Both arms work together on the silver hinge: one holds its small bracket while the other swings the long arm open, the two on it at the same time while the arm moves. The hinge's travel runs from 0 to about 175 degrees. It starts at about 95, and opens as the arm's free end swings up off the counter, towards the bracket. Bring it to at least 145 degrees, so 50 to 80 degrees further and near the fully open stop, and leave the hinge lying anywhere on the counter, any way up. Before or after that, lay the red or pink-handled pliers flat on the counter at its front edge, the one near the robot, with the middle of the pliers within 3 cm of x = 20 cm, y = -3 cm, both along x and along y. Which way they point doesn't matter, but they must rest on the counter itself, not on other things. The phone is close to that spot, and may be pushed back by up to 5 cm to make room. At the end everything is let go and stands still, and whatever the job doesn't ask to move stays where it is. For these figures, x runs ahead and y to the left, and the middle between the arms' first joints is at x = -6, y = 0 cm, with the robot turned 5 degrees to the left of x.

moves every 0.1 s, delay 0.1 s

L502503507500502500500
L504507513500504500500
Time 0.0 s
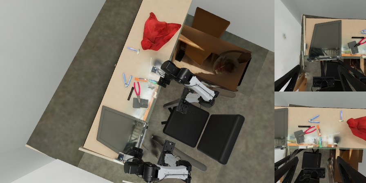C583 R538792314457589514533502594095 L487790187456588518537499593095

L510515529501509501500
L514518540502512502500
L518521555503516504500
L517523563504517505500
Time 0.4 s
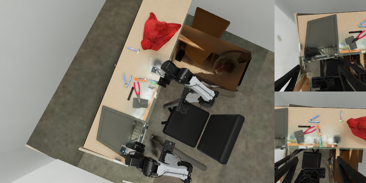C583 R538792314457589514533502594095 L492797197462590523548498588095

L517527568504519506495
L515527569505519506495
L514526570506519506495
L513524572507519507500
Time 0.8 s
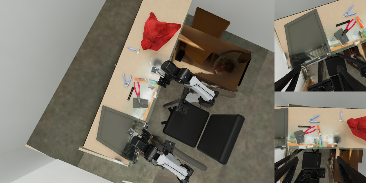C583 R538792314457589514533502594095 L501809219469589533569497572090

L513527575507519506500
L513530576506520505500
L513530577506520505500
L514529577507521505500
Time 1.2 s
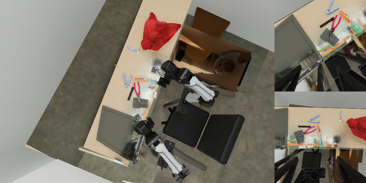C583 R538792314457589514533502594095 L508821241477588542585497553089

L516528578508522504494
L518528578508524504494
L521528580508525503495
L522524583509526504500
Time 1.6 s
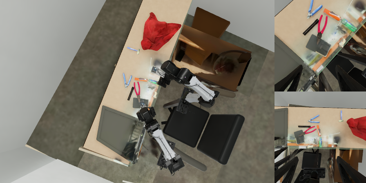C583 R538792314457589514533502594095 L513833260484587546593498536084

L522519586511526504500
L523517585511527503500
L522516577510524502500
L521515568508522502500
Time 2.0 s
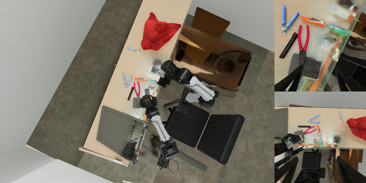C583 R538792314457589514533502594095 L521847286497586551600498509082

L518509551507518501500
L516505539506514501500
L511499523505510500500
L508496515504507499500
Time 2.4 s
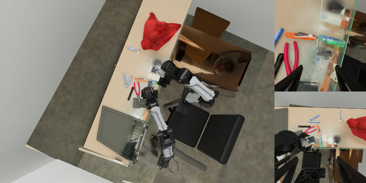C583 R538792314457589514533502594095 L525852300503584554600500494082

L507495510504505499500
L506496509503504499500
L506497508503503499500
L506497508503503499500
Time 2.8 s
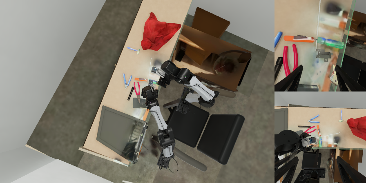C583 R538792314457589514533502594095 L526852301504583555600500492082

L505497507502503499500
L504498506
L503499503
hold
